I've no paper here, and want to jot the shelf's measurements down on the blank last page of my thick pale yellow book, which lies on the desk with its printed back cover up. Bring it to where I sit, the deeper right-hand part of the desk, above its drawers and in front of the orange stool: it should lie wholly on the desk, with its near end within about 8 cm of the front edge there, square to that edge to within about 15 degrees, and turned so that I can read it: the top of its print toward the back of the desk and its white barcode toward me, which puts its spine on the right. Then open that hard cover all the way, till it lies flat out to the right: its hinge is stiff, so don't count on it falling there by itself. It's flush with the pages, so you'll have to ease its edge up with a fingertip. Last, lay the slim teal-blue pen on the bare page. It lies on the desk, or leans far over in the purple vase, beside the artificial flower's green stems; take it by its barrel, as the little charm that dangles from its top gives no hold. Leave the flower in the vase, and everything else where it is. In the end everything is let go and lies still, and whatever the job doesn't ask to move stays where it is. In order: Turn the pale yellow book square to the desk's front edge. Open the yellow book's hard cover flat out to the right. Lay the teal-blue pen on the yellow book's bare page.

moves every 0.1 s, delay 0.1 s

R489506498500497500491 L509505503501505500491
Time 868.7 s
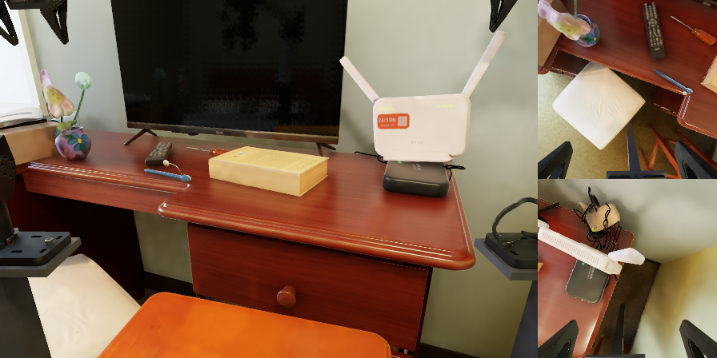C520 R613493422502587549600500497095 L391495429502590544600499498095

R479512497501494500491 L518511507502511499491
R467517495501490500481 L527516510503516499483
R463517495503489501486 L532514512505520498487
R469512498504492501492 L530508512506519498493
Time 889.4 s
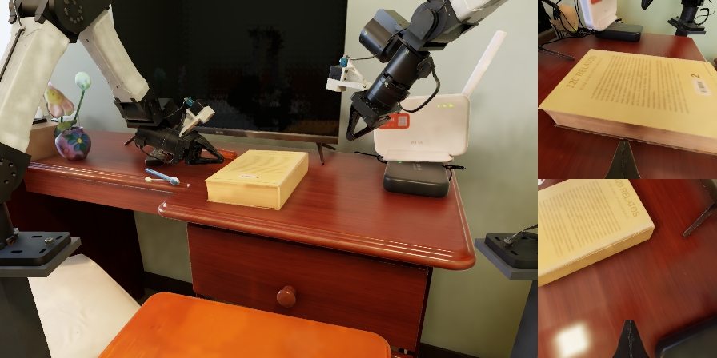C520 R540543425458581540569500572000 L473559446594532485485498401000

R508495489497505498500 L504497511500499496500
R508497491497504498500 L504496510500499496500
R506496491497504498500 L504496510500499496500
R506496491497504498500 L503497509500499497500
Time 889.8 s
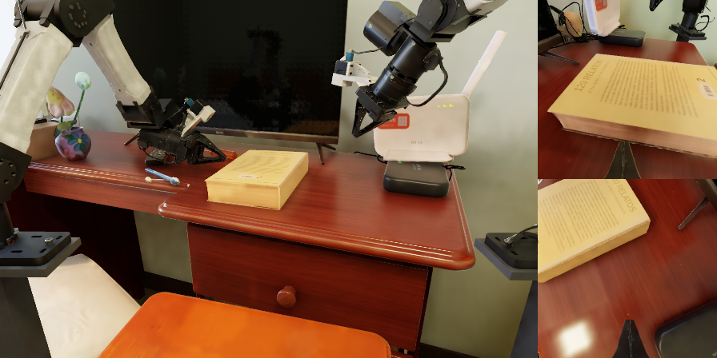C520 R542540422460582541572500570000 L473558449595528485485498401000

R505496492498503498500 L503497509
R503497495498502499500 L502498507
R502497497 L502498505
R501499499 L501499504
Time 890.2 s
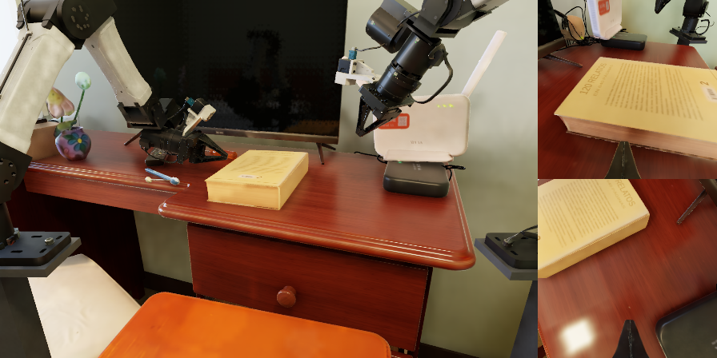C520 R544540420462583540573500569000 L474558450595526485485498401000

R500498499 L501500503
R500498500 L501500503
R500498500 L501500503
R499497500 L501500502
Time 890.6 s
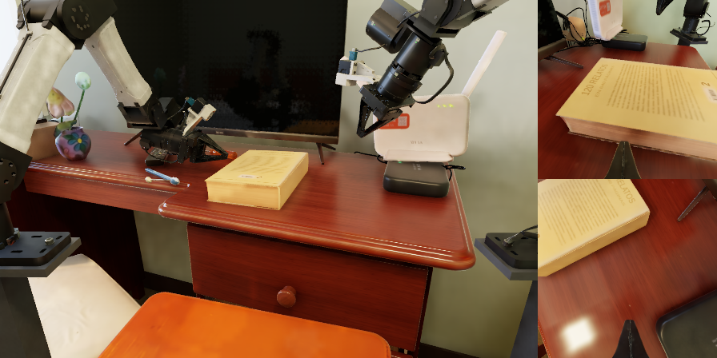C520 R544540420463584539573501568000 L474558451596526486486498401000

R499497501
R498496501
R498496502
R498498501
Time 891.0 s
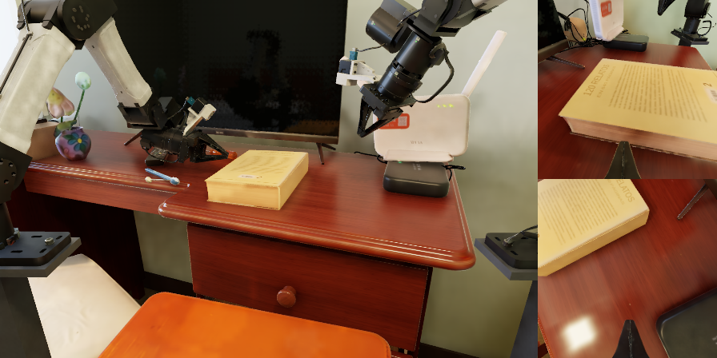C520 R544539420463584539573501568000 L474558451596525486486498401000

hold
hold
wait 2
L505508502500499499500
L510515505500497499500
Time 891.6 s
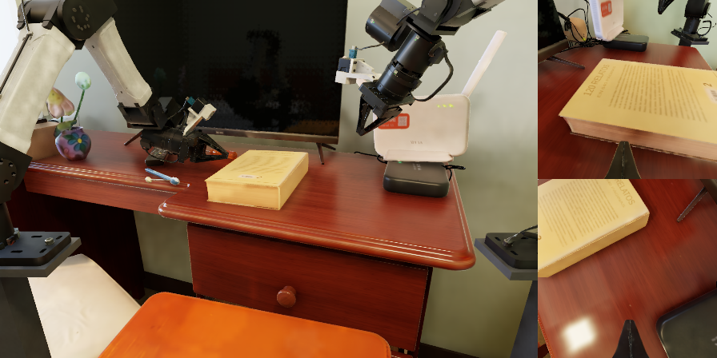C520 R544539420462584539573501568000 L475558452596525486486498401000

L514518504500497500500
L516518502500496501500
L517511499
L515506498
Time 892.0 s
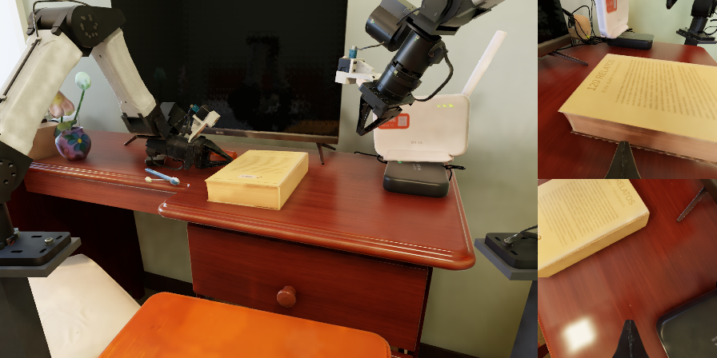C520 R544539420462584539573501568000 L478562453596524488488498401000

L512504498
L511505498
L511505497
L513505495
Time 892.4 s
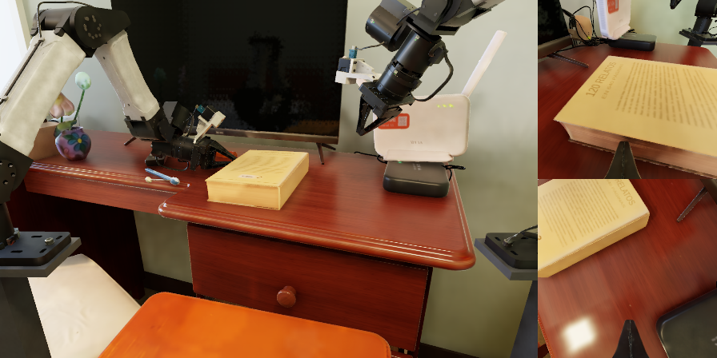C520 R544539420462584539573501568000 L480562453597524490490498400000

L513504494
L514502492
L513500491
L513498490
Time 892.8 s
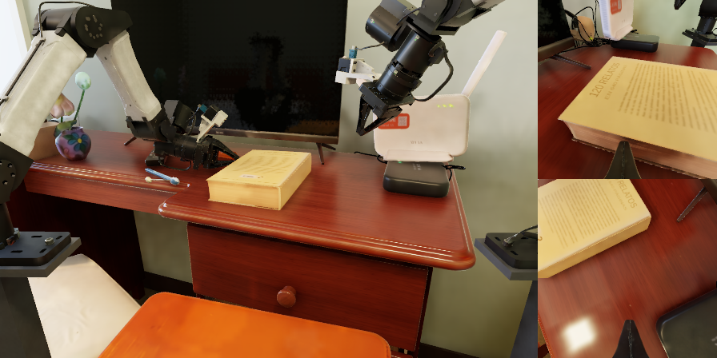C520 R544539420462584539573501568000 L482562454597524491491499400000

L513495490
L514493489
L514488489
L515484488
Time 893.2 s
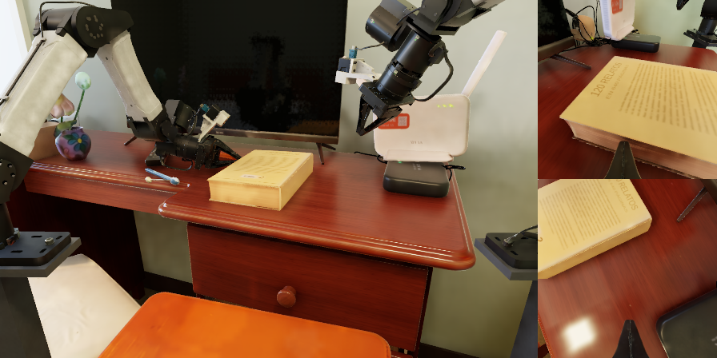C520 R544539420462584539573501568000 L483562454597524492492497400000

L515478488
L515472488
L516466487501503499500
L516462487502503499500
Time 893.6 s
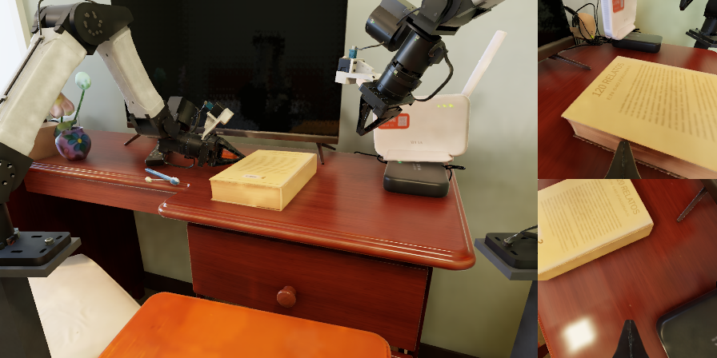C520 R544539420462584539573501568000 L485559453596526493493496400000

L515468488502503499500
L513477488502503499500
L511485489501503499500
L510488490
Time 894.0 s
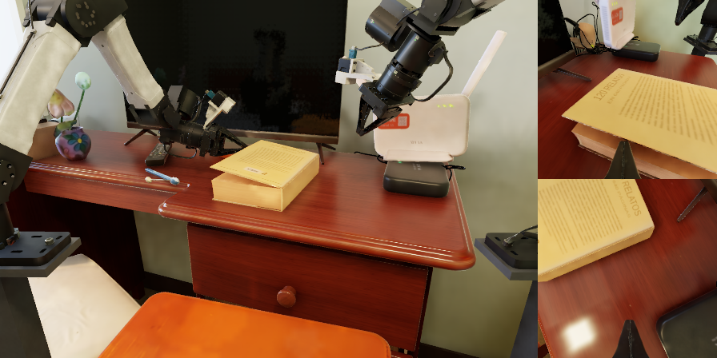C520 R544539420462584539573501568000 L486554453596525493493497400000

L510488490501503499500
L510488489502503499500
L509488490502503499500
L506490492
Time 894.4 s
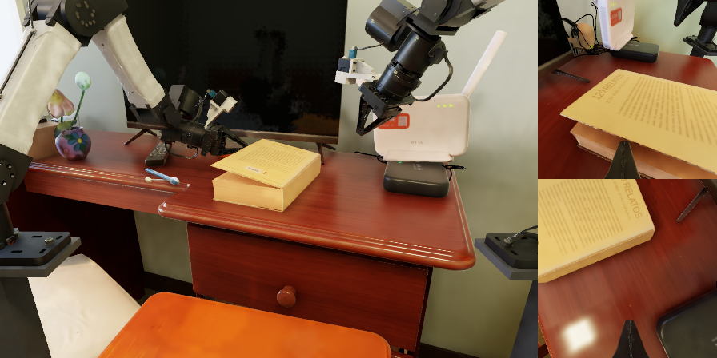C520 R544539420462584539573501568000 L488552451596525491491498400000

L501495496
L493500504
L491502506
L492501507
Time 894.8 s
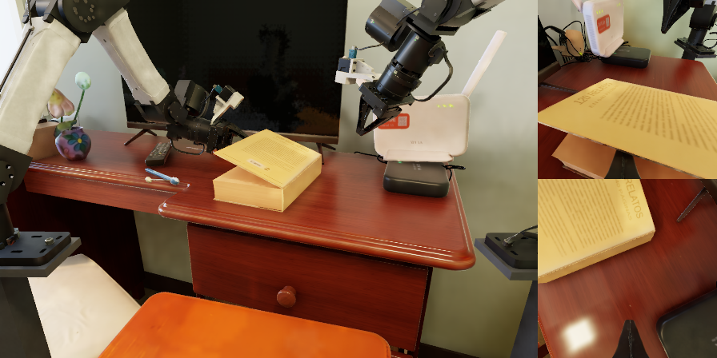C520 R544539420462584539573501568000 L491551448596525488488498401000

L494501506
L498500503
hold
hold
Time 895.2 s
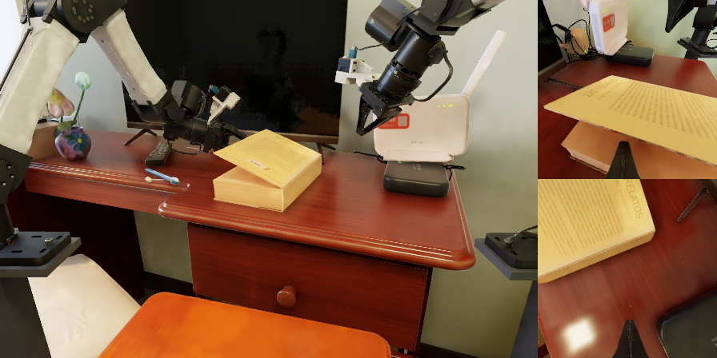C520 R544539420462584539573501568000 L489551449596525489490498401000

hold
R513492497500504499514 L511492494500499503500
R526484493500508499509 L521484488500498507500
R538476490499511499518 L526478485501496509500
R545472488499512500510 L530476483501496510500
R547474486498513499507 L528480486500494510500
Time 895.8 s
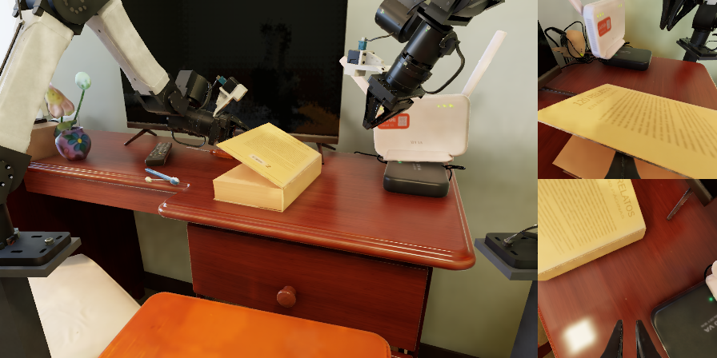C520 R551533419465583544578500563020 L496544444595529489489499401000

R534484488497509498500 L518491495498494509500
R533484488496509498513 L518490497499493509500
R535481489496510498513 L521485496500494508500
R542475488497512499507 L526478492501494509500
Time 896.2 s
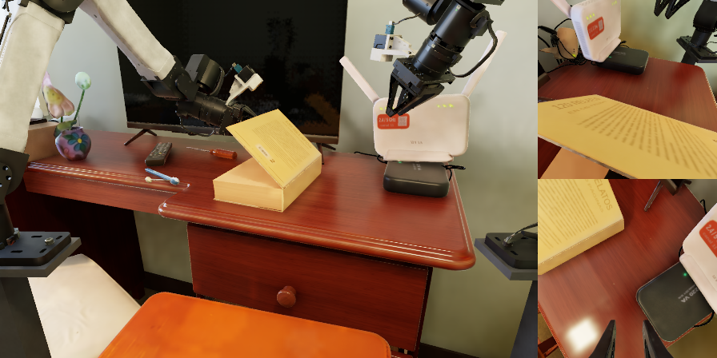C520 R560528416469584545583500556029 L500541440593536491492497400000

R532478489498509499500 L522479494502495506500
R532479489498509499514 L522481494502495506500
R535480490496510498514 L523486493501494507500
R542477492496512498507 L528485491501494508500
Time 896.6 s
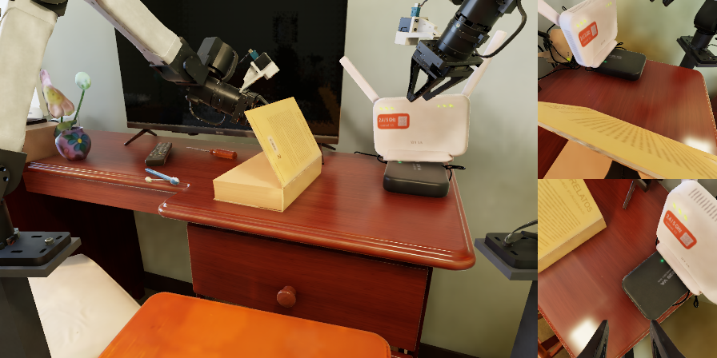C520 R571521415476584548590500545046 L508536435590543493494496400000

R531480491498508499500 L523485493501495506500
R529480491498506500513 L524486491502495506500
R531481492497507500513 L525490492501494507500
R537475496497509500507 L530490489502493508500
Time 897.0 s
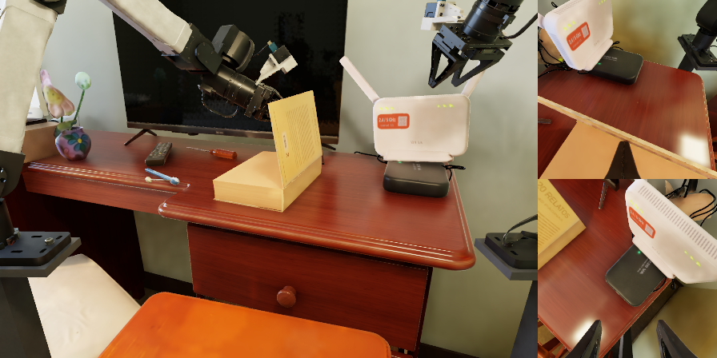C520 R580515415482585550594500534055 L514533430587548494495496400000

R525481495497506499500 L526491492502495506500
R523483496496505499514 L526500492501494506500
R526484497495506500514 L525508493501493508500
R534478501496510500507 L530513491501493509500
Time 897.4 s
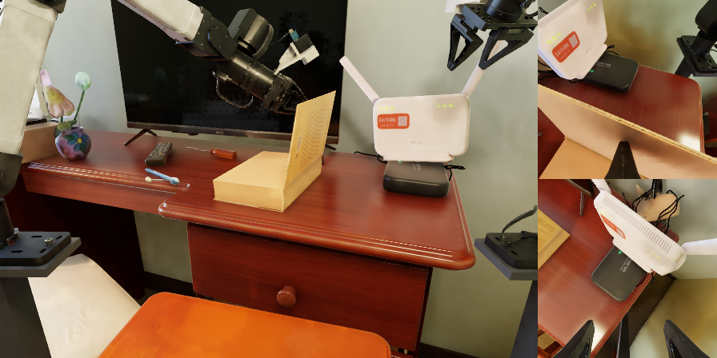C520 R590508417488585551597499523069 L522529424585552496496498400000

R524483499497506500500 L525515495500494508500
R522484499497505500513 L526524494500494508500
R525484500496506501513 L524530495499493509500
R532478504496510501507 L529533494500493510500
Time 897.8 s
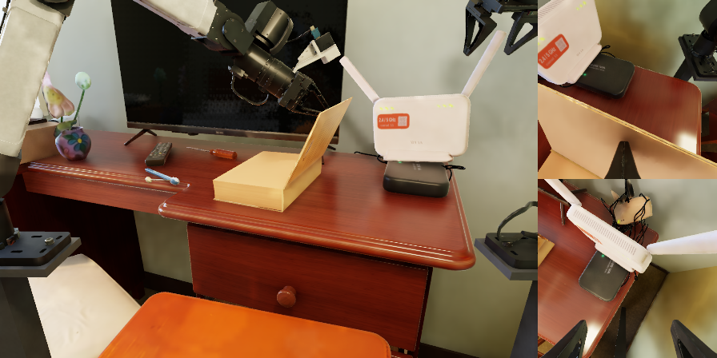C520 R601501420495586551599499511085 L531531419582557498499498400000

R522483501497506501500 L523528497500494508500
R518485499497505501509 L523532496501494509500
R518487497496505501509 L523537497501493510500
R520485499497506501505 L525539498501493510500
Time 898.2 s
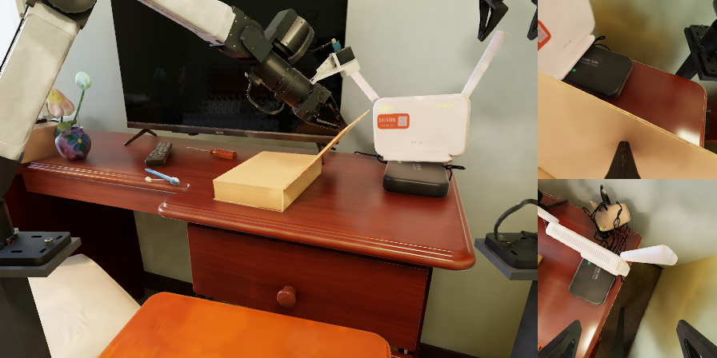C520 R609496423500586551600499502091 L537536416578562499501498400000

R513491497498504501500 L522542497501494510500
R504497493497501501500 L517540499501494509500
R499500491497499501500 L513535502501494507500
R499499493 L512530504501495506500
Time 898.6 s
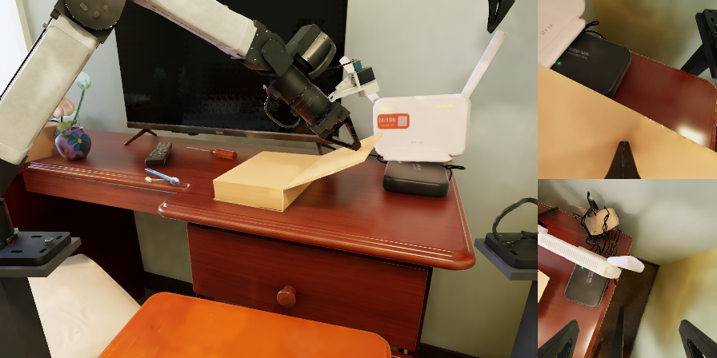C520 R613493424503587550600499496093 L543546413573568501504498400000

R499499494 L509524504502495505500
R499499495 L508522504502496504500
R499499496 L507522504502496504500
R499499497 L507523504501496504500
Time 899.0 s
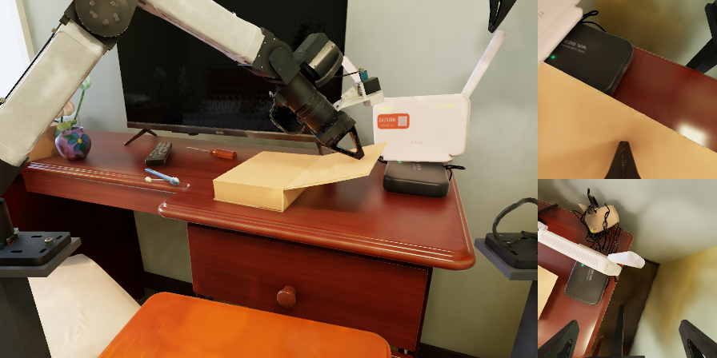C520 R613493423503587549600499497093 L544549412571570503505499400000

R499500498 L508525503501496504500
L507525503501497504500
L507524503502497504500
L506521503502497504500
